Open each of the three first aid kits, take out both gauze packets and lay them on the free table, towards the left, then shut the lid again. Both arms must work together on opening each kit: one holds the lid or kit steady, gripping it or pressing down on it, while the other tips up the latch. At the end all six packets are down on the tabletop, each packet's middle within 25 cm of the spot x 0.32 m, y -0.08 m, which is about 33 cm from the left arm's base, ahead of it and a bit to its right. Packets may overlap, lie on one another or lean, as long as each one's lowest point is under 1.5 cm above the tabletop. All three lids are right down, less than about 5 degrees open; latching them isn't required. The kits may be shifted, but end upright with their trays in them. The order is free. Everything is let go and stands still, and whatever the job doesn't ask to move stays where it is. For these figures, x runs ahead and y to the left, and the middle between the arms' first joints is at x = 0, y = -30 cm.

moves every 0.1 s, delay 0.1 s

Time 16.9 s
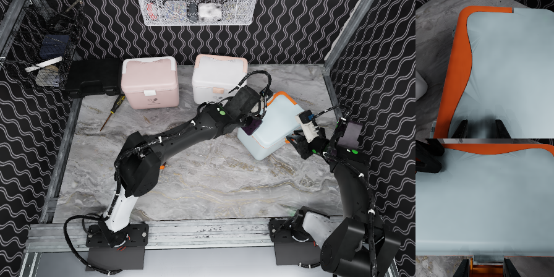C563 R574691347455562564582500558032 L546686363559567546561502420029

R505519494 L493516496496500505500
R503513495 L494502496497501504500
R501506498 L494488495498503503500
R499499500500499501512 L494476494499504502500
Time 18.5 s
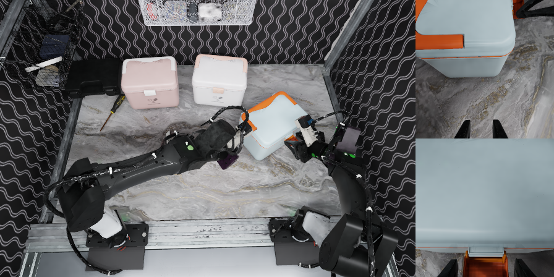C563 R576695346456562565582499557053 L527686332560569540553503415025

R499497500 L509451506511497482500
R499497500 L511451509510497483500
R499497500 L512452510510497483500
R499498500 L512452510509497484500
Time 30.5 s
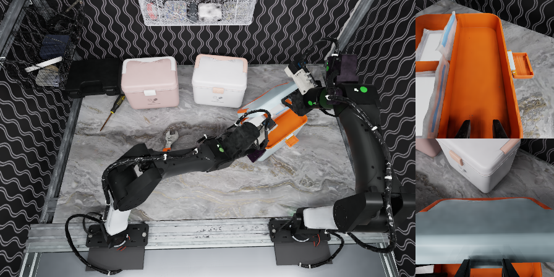C563 R564660363461576552581502558030 L553693345571550549556502417024

R496495513503502502500 L497525499498500503500
R494493516503502502500 L496525499498500504500
R492491519502502502500 L495525498497500505500
R487488527502502501500 L495525497497500506500
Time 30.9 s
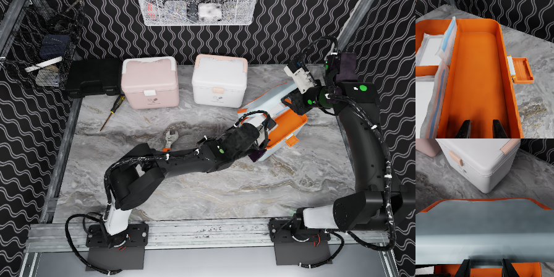C563 R563659364462576552581502558030 L554693346573547550556502417024

R484487532501502501500 L494525496496500506500
R480486538 L494525496496500507500
R478488541500502500500 L493525497496500507500
R477491544499502500500 L493525497496500507500
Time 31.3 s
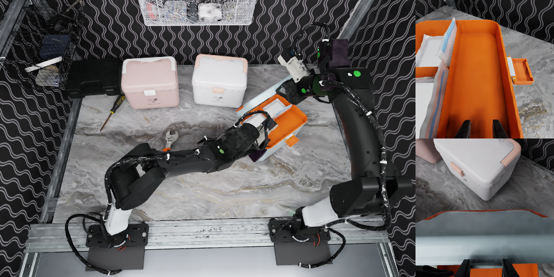C563 R558655370462578550581502558030 L555693346573547550556502417024

R476494546499503499500 L493525497496500507500
R474498549498503499500 L494525496496500507500
R473502553498504498500 L494525496496500507500
R479504544499504499500 L494525496496500507500
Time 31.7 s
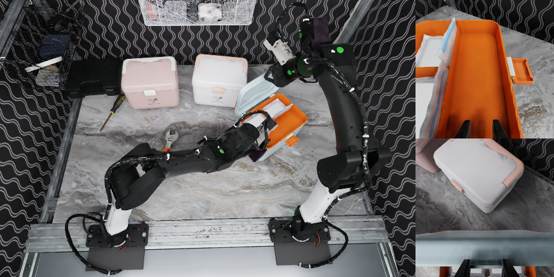C563 R549653383463580547580502559030 L555693346573547550556502417024

R487505532500504499500 L493525497496500507500
R496504519501504499500 L490514496496500507500
R498503516501504499500 L487502495496500507500
R499503515502504500500 L484491494496500507500
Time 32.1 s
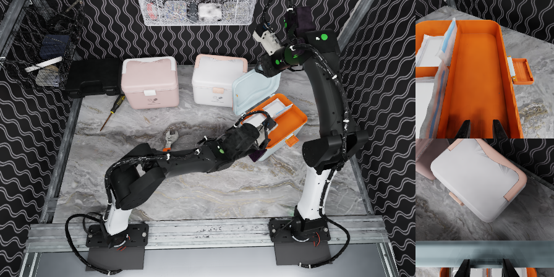C563 R544654390464582545580503559030 L554693346573547550556502417024

R499502514502504500500 L481480494496500507500
R500502514502504500500 L473472497497500505500
R500502514502503500500 L468465501
R500502513503503500500 L461460505500501499511
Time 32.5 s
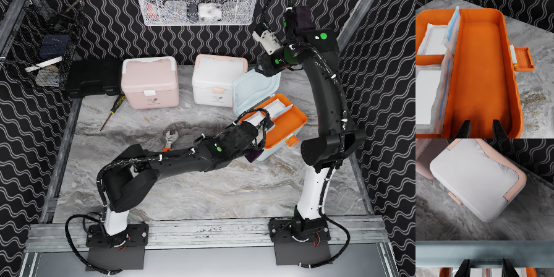C563 R544654390465582545581503559030 L549691345569554549557502418024

R499502513503503500500 L457461505501501498511
R499502513503503500500 L467471505501502499510
R499502513503503500500 L479480506501503499505
R500502513503503500500 L495491507501504499500
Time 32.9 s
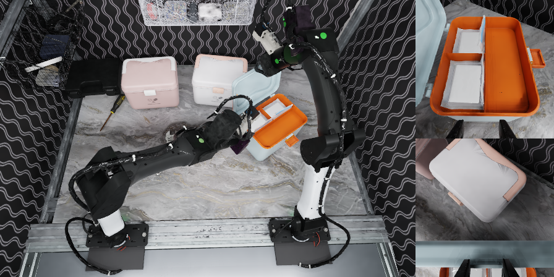C563 R544654390465582544581503559030 L537683348568553551559502419037

R500502513503503500500 L503498507500503499500
R499502513503503500500 L508499507501503499500
R499502513503503500500 L512500509501503499500
R500502513503503500500 L510493508502502498500
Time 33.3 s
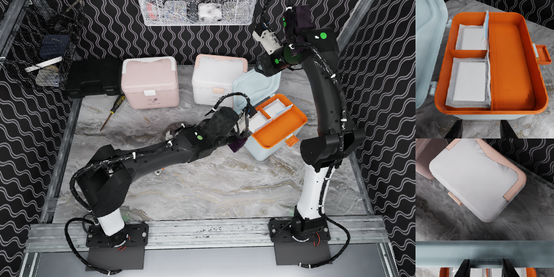C563 R544654390465582544581503559030 L537685350567556549557502418039

R499502513503503500500 L507486506503502496500
R499502513503503500500 L505482504503501496500
R499502513503503500500 L505482504503501496500
R499502513503503500500 L505482504503501496500
R499502513503503500500 L505482504503501496500
R499502513503503500500 L505482504503501496500
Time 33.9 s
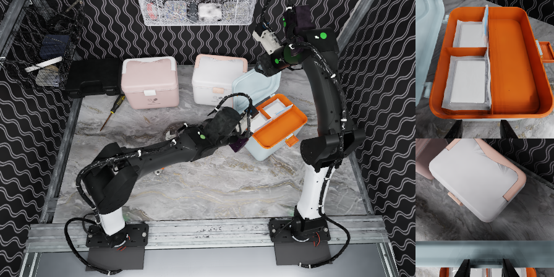C563 R544654390465582545581503558030 L538687351567556548557502418039

R499502511503502500500 L504485504502501496500
R499501509 L502490502502501497500
R499501508 L500494501
R499501507 L500495500
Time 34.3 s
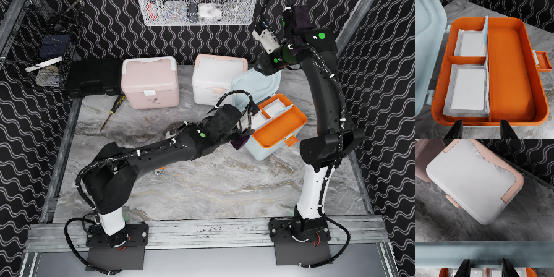C563 R544654391466582546582503557030 L539684352569554549557502418039

R499501507 L500496500
R499501507 L500496500
R499501507 L500496500
R499501507 L499496500
R499501507 L499496500
R499501507 L499496500
R499501506 L499496500
R500501505 L499496500
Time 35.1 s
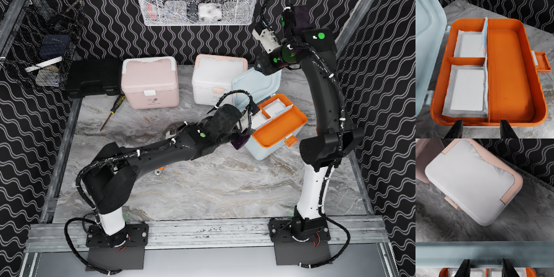C563 R544654392466582547583502556030 L539684352569553549556502417039

R500500503 L499497500
R500500502 L500497499
L499498499
L499498499
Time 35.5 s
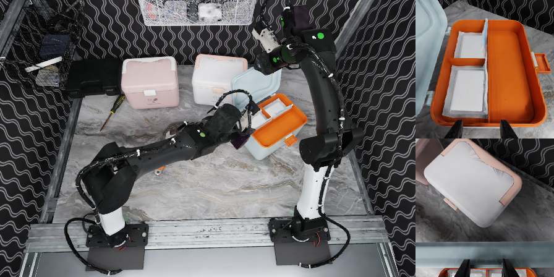C563 R544654393466581547583502556030 L539683352570553549556502417039

L499498499
L499498499
L508503504
L517509510
L524513514
L525518514
L517516508
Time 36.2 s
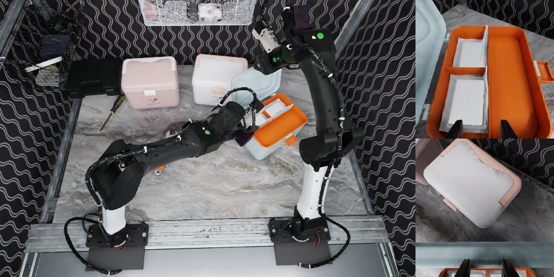C563 R544654393466581547583502556030 L544685355570552549556502417039

L515512506499500499500
L514508506
L515508507
L512509504
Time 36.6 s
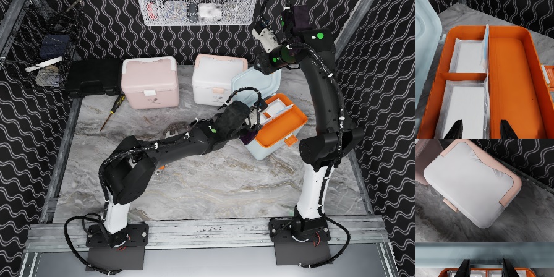C563 R544654393466581547583502556030 L547687358570552549556502417039

L510509502
L510509502
L511509503
L511511503
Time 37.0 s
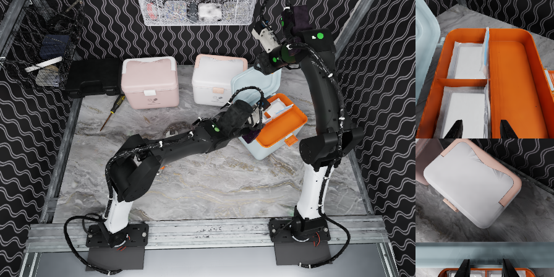C563 R544654393466581547582502557030 L550688360570551549556502417039

L511512503
L509511501
L507509500
L505508499
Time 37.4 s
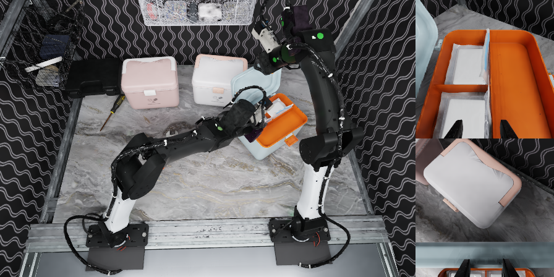C563 R544654393466581547582501557030 L552690361570551549556502417039

L504507499
L504507498
L504508498
L504508498
L504508498
L504508498
L504508498
L503507499
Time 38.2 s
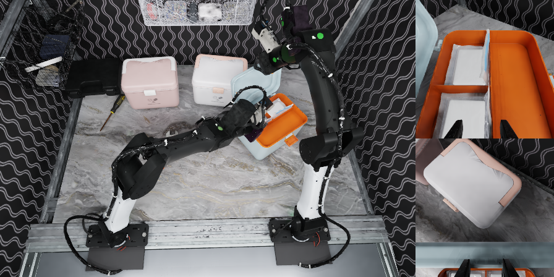C563 R544654393466581547582501557030 L552690362570551549556502417039

L502505499
L502501499
hold
hold
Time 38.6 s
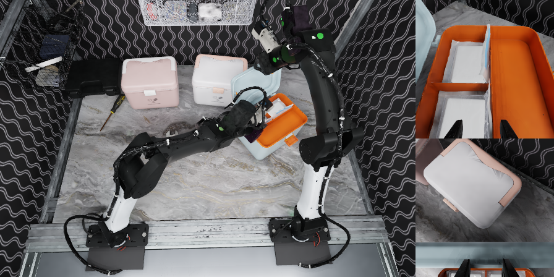C563 R544654393466581547582501557030 L552692362570552549557502418039

hold
hold
hold
hold
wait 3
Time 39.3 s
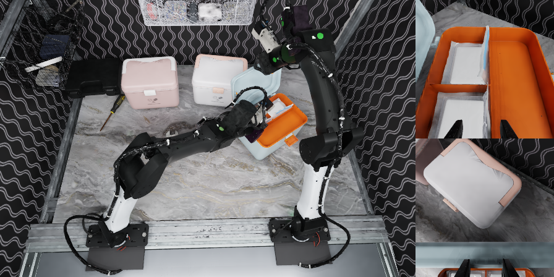C563 R544654393466581547582501557030 L553691362570552549556501417039

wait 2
L499500500501500500495
L499500500501500500495
L499501500501500500494
L499501500501500500494
L499501500501500500494
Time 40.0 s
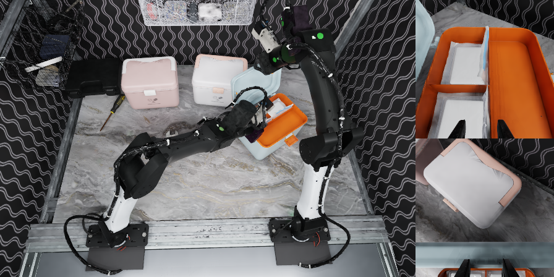C563 R544654393466581547582501557030 L553691362570551549556501417032

L499501500500500500494
L499501500500500500494
L499502500500500500494
L499502500500500500494
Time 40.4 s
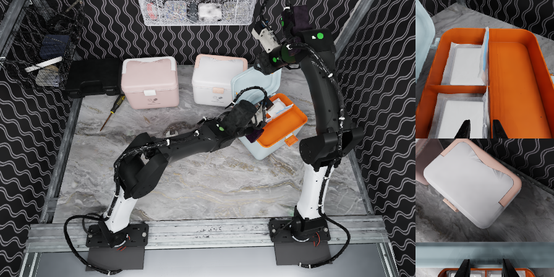C563 R544654393466581547582501557030 L553691362571551549556501417024

L499502500500500500494
L499502500500500501494
L498502500500500501494
L498502500500500501494
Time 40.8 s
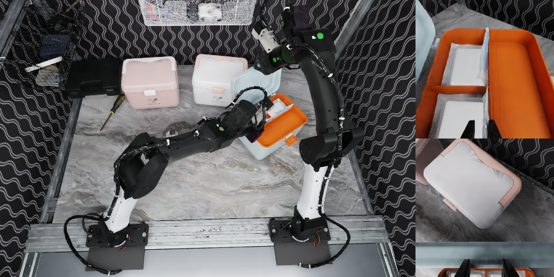C563 R544654393466581547582501557030 L553691362571551549556501417015

L499502500500500501495
L498502500500500501495
L498502500500500501495
L499502500500500500495
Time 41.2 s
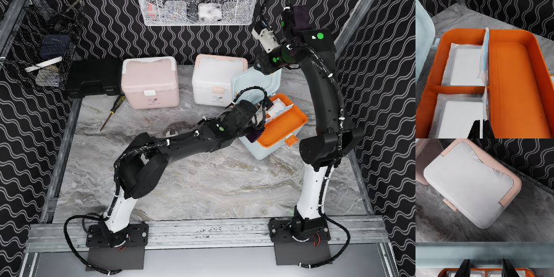C563 R544654393466581547582501557030 L553691362571551549556501417004

L499502500
L498502500
L498502499
L498503499
L498503499500500501507
L498503499
L498503499
L498503499
L498503499
L498503499
L498503499
L498503499
L498503499
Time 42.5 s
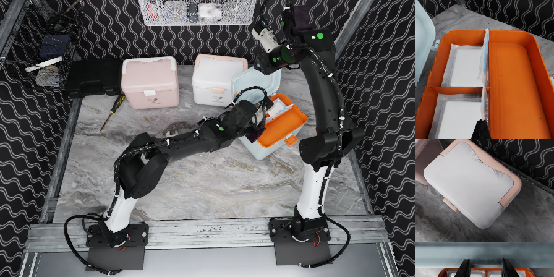C563 R544654393466581547582501557030 L553691362571551549556501417001

L499502499
L499502499
hold
L499502499
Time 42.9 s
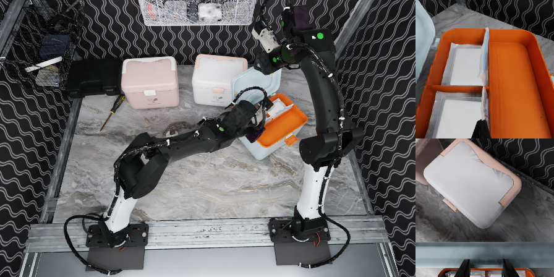C563 R544654393466581547582501557030 L553691362571551549556501417001

hold
hold
hold
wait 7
L500490498
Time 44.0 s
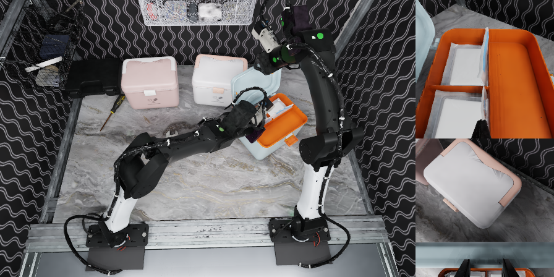C563 R544654393466581547582501557030 L553691362571550549556501417001

L502479496499500501500
L504468493501500503500
L505459491505500505500
L508450489511500505500
L509444488515500505500
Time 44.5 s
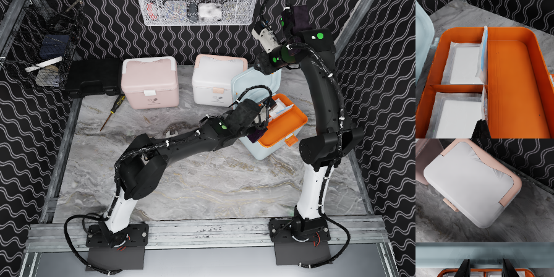C563 R544655393466581547582501557030 L553689360567555550557506418001

L510440486516501505500
L511435485517501504500
R500499502 L511433484517501502500
R499498503 L511434484517501502500
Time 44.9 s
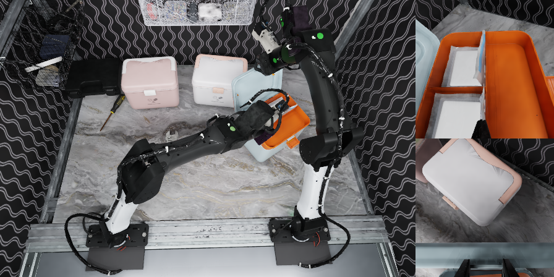C563 R544655393467582546583501556030 L556681356560557556554522419001

R498498503 L496441479511501500500
R498498503 L482446474506501497500
R498498503 L460456470498499495500
R498498503 L445464471493497494500
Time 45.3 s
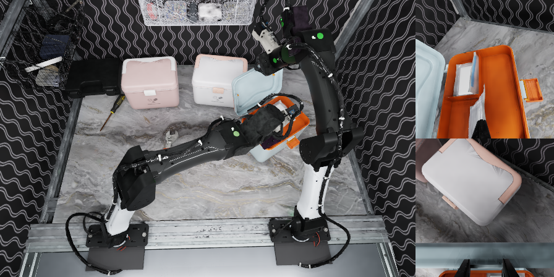C563 R544655393467582546583501556030 L556670347560555558550530419001

R498498502 L440471471489496492500
R498498503 L441475469487497491500
R498498503 L462480481490497491500
R498498503 L482483492494498493500
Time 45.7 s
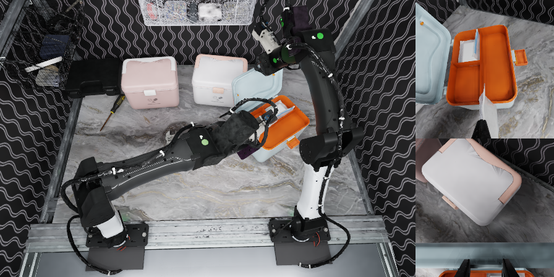C563 R544655393467582546583501556030 L537665336560559554552522418001

R498498502 L498487501497498494500
R498498503 L500493503498498496500
R498498502 L500492504499498496500
R498498503 L500491505499498496500
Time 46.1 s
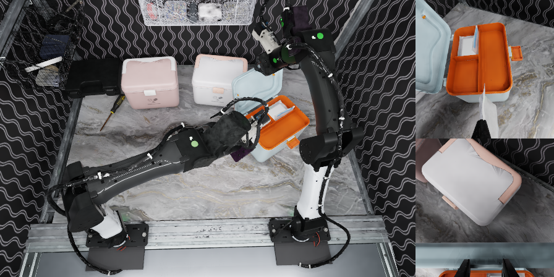C563 R544655393467582546583501556030 L534663334561559552553518417001

R498498502 L500491505499498496500
R498498503 L500491505500498496500
R498498503 L501490505500498496500
R498498502 L501490505500498496500
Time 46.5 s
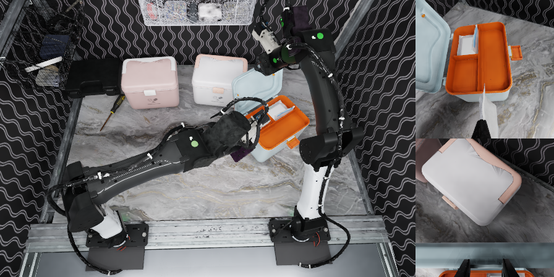C563 R544655393467582546583501556030 L534663333561560552553517417001

R498498503 L501490505500499496500
R498498503 L501490505500499496500
R498498503 L501490505500499496500
R498498502 L501490505500498496500
R498498503 L501490506500498496500
R498498503 L501490506500498496500
R499498503 L501490505500498496500
R498498503 L501490505500498496500
R498498502 L501490506500498496500
R498498502 L501490505500498496500
R498498502 L501490505500499496500
R498498502 L501490505500499496500
R498498503 L501490505500498496500
R499498503 L501490506501498496500
R498498502 L501490506501498496500
R499499501 L474496508500489498500
R500500500500500500500 L447502509500479500500
L424503512500470501500
L415495515502465500500
L414494517503463500500
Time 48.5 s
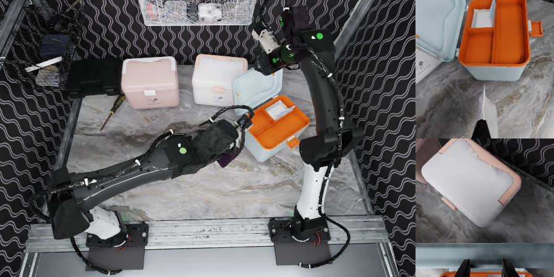C563 R544655393467582547583501556030 L519669333549564559564519426001

L412501516502462502500
L411507515501462504500
L410509514501462505500
L409508512502462505500
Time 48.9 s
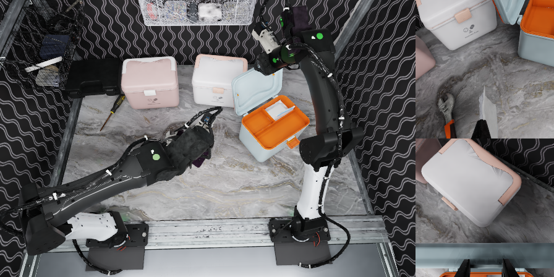C563 R544655393467582547583501556030 L493672335523566571584523451001

L408508510502462505500
L408508509502463505500
L409508508502463506500
L410508506502464506500
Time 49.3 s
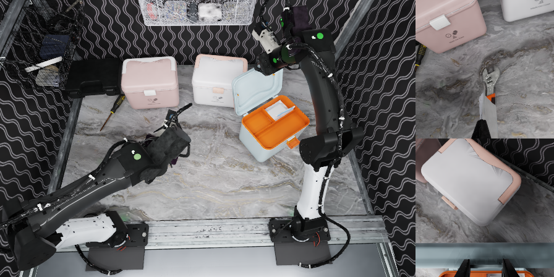C563 R544655393467582547583501556030 L465677337492568573594529484001

L412508504502465507500
L412508503503466507500
L414507504503466508500
L415506504503467508500
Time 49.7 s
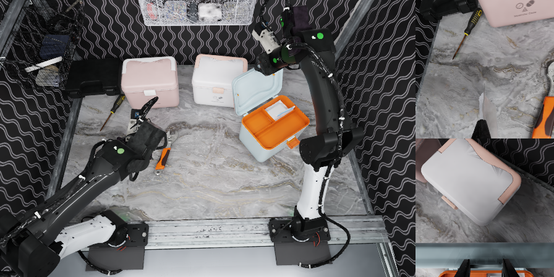C563 R544655393467582547583501556030 L437683337461568562592536517001

L418505506504468508500
L422507508504469509500
L426509509503470509500
L450515515503479508500
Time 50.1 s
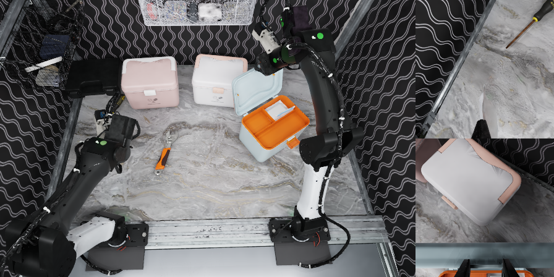C563 R544655393467582547583501556030 L411689336437565542577543548001

L472520518503487508500
L497526522503495507500
L507529524504497506500
L513527525509497501500
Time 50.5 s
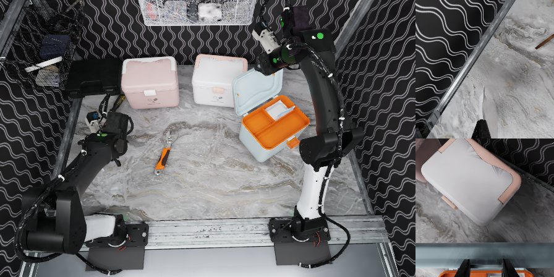C563 R544655393467582547583501556030 L403699339428563531567550554001

L514529523513496495500
L512534516513495489500
L513529517516496487500
L512521520519497485500
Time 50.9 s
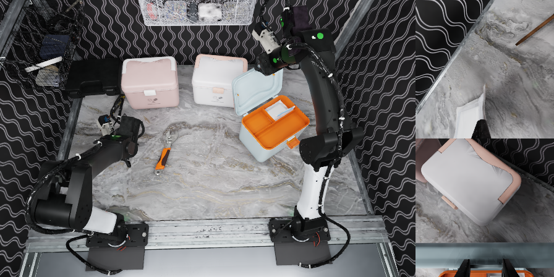C563 R544655393467582547583501556030 L407711344430563533568545558001

L511518520520497484500
L508510517515498488500
L506504515511498491500
L505503511507499493539
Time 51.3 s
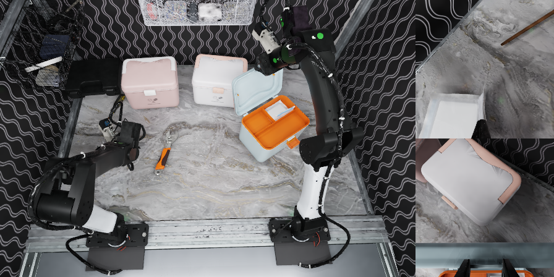C563 R544655393467582547583501556030 L409716347435564541570531564001

L504504508504499494539
L501502505503499497521
L499500504503498498500
L498499504503498499500
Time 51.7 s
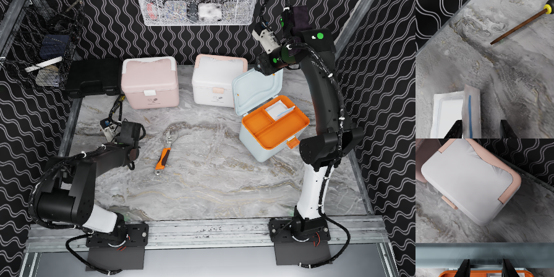C563 R544655393467582547583501556030 L411717348439566544573525564039

L498498503502498499500
L498498503502498499500
L497498503502497499500
L501477502504497497500
L504456500506497495500
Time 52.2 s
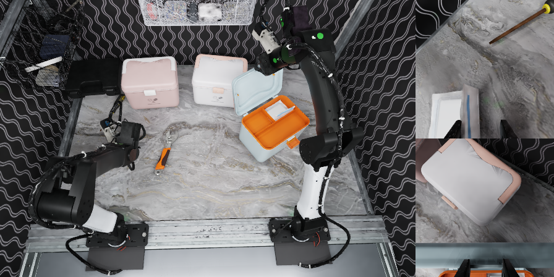C563 R544655393467582547583501556030 L411718348439566544573525564039

L509437501508498494500
L513429502510498493500
L532446500506507494500
L549465496502516495500
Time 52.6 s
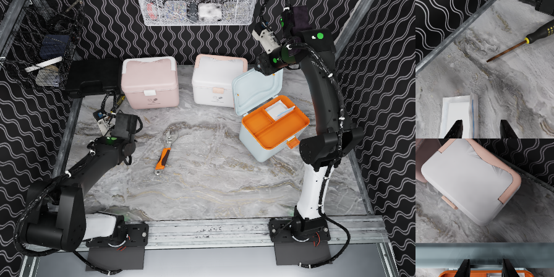C563 R544655393467582547583501556030 L415700350443565551574514565039

L565479496500523496500
L572480500502526496500
L576477505504527496500
L578474507506528495500
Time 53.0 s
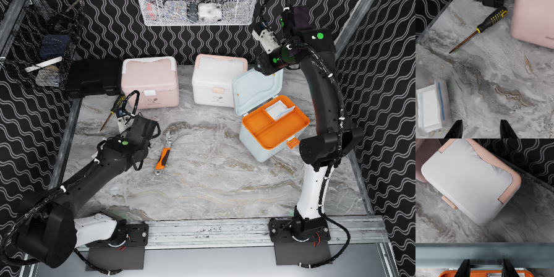C563 R544655393467582547583501556030 L436695348461567563590512543039

L579473509507529495500
L581473510507529495500
L583474512507530495500
L586473513507530494500
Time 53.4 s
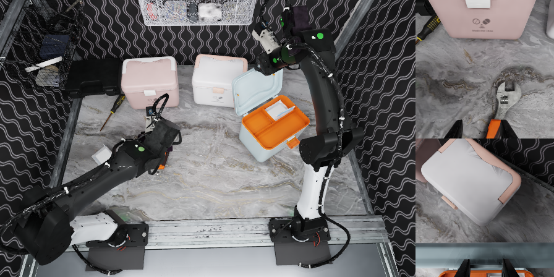C563 R544655393467582547583501556030 L461691349486566574599508511039

L587472512507531493500
L589470512508532493500
L590469511508532492500
L592468511508533492500
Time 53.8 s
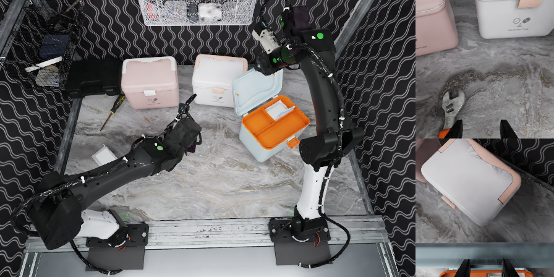C563 R544655393467582547583501556030 L487688351513564575598505479039

L593468510508533492500
L593467509508534492500
L594467506508535491500
L593467505508535491500
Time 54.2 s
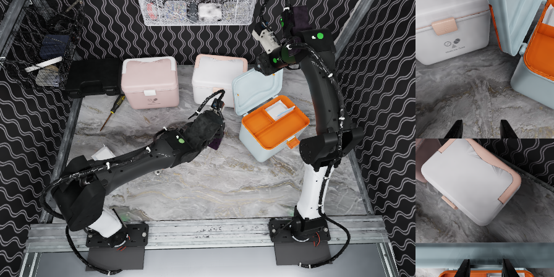C563 R544655393467582547583501556030 L513685354540562568585502448039

L590471506507535491500
L587474506507535492500
L576485512508525491500
L567495516508516489500
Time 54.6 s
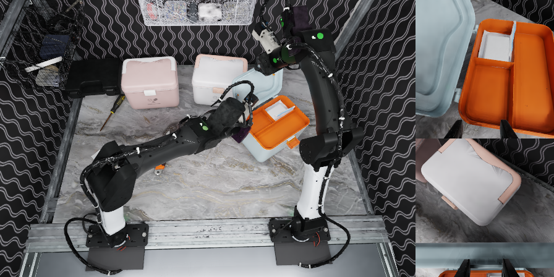C563 R544655393467582547583501556030 L539681358562557554565501424039

L552502517508508490500
L542500518507504489500
L532490518507502489500
L528482518508501488500
